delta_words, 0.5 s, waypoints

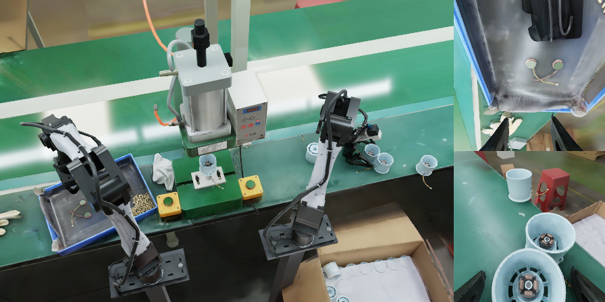R 496 1190 831, 84 43 -33, -36 -2 -93, 89. L -470 1094 648, -21 97 -13, 53 0 -85, 42. Camera 1215, 0 82 58, 100 0 0

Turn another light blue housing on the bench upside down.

R right 0 tipaway 0 close 63 L right 0 open 1
